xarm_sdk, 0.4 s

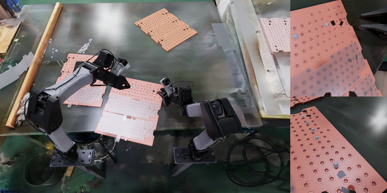R 339 -152 78, 67 60 -43, 67 -74 1, 24. L 322 32 166, 10 -66 -74, -59 -64 49, 20. Camera -194 -45 932, 51 -2 -86, -2 -100 1
right.set_servo_cartesian([339.5, -152.3, 78.4, 179.0, -64.4, 43.2])
right.set_gripper_position(219)
left.set_servo_cartesian([321.8, 32.1, 165.7, 146.6, -27.0, -26.2])
left.set_gripper_position(189)

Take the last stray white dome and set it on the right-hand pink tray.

right.set_servo_cartesian([336.7, -152.9, 83.5, 176.3, -64.9, 46.0])
right.set_gripper_position(222)
left.set_servo_cartesian([322.5, 31.8, 166.0, 146.5, -27.3, -26.2])
left.set_gripper_position(187)
